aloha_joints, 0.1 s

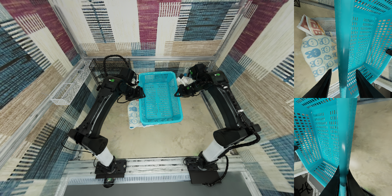R joints 15 101 122 -84 -23 11, 356 -145 322, 30 48 -83, 21 -88 -43, 12. L joints -25 100 120 -77 16 -26, 349 95 324, 34 -47 -81, -14 -88 45, 54. Camera -42 58 793, 63 -1 -78, -3 -100 -1
[-0.430, 1.740, 2.086, -1.344, 0.287, -0.453, 0.58, 0.253, 1.761, 2.137, -1.471, -0.403, 0.198, 0.13]

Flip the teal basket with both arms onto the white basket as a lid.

[-0.429, 1.739, 2.093, -1.352, 0.288, -0.452, 0.16, 0.253, 1.761, 2.137, -1.471, -0.403, 0.198, 0.00]
